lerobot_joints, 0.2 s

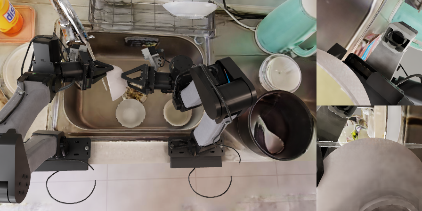R joints 18 107 15 74 -67 71, 218 10 298, 7 99 -11, 2 -11 -99, 91. L joints -4 72 27 -5 63 -71, 239 67 334, 23 -90 -37, 54 -20 82, 6. Camera -5 5 1049, 18 -12 -98, -2 -99 12
{"right_j1.pos": 18.2, "right_j2.pos": 107.0, "right_j3.pos": 15.3, "right_j4.pos": 73.6, "right_j5.pos": -66.8, "right_j6.pos": 70.5, "right_grip.pos": 99, "left_j1.pos": -4.1, "left_j2.pos": 72.0, "left_j3.pos": 27.0, "left_j4.pos": -5.3, "left_j5.pos": 62.7, "left_j6.pos": -71.3, "left_grip.pos": 6}

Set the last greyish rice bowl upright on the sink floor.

{"right_j1.pos": 18.2, "right_j2.pos": 106.9, "right_j3.pos": 15.2, "right_j4.pos": 73.3, "right_j5.pos": -66.9, "right_j6.pos": 70.4, "right_grip.pos": 100, "left_j1.pos": -4.2, "left_j2.pos": 71.0, "left_j3.pos": 27.1, "left_j4.pos": -4.7, "left_j5.pos": 61.9, "left_j6.pos": -72.0, "left_grip.pos": 0}
